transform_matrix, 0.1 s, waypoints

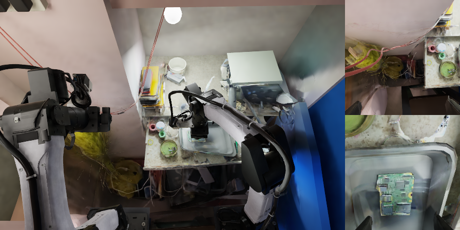R 342 -64 29, 7 3 -100, 100 0 7, 65. L 272 265 273, 47 -3 -88, -2 -100 2, 92. Camera 6 26 784, 48 1 -88, -1 -100 -2
right matrix: -0.002 0.998 0.065 0.342 0.999 0.000 0.034 -0.064 0.034 0.065 -0.997 0.029; gripper: 0.065
left matrix: 0.884 -0.022 0.467 0.272 -0.009 -1.000 -0.029 0.265 0.468 0.022 -0.884 0.273; gripper: 0.092

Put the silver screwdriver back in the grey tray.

right matrix: 0.036 0.989 0.144 0.434 0.999 -0.039 0.021 -0.067 0.026 0.143 -0.989 0.045; gripper: 0.066
left matrix: 0.883 -0.022 0.468 0.272 -0.010 -1.000 -0.029 0.265 0.469 0.021 -0.883 0.273
